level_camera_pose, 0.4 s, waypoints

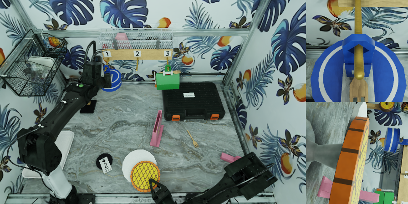R -2 782 187, -57 17 80, -18 -98 9, 34. L -249 604 645, -1 50 87, 100 0 1, 48. Camera 898, 0 78 63, 100 0 0
R500696297443517580482402509034 L438651411499550587600500501048

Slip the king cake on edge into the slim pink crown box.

R498692296442518579487402513034
